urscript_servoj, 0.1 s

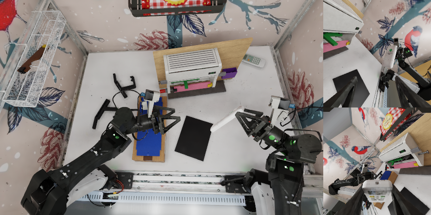R joints -15 30 21 19 -66 56, 218 -204 293, 62 78 7, 57 -38 -73, 54. L joints -35 67 31 32 39 -43, 229 13 244, 27 -96 -6, -66 -24 71, 79. Camera 0 5 853, 39 8 -92, 3 -100 -8
servoj([-0.2592, 0.5287, 0.3747, 0.3277, -1.1490, 0.9736]) # right
rq_move(106) # right
servoj([-0.6128, 1.1695, 0.5367, 0.5632, 0.6821, -0.7515]) # left
rq_move(38) # left

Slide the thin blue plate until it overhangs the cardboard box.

servoj([-0.3127, 0.4890, 0.4878, -0.0687, -1.0155, 0.7109]) # right
rq_move(219) # right
servoj([-0.5903, 1.0816, 0.5994, 0.1485, 0.5704, -0.4698]) # left
rq_move(37) # left
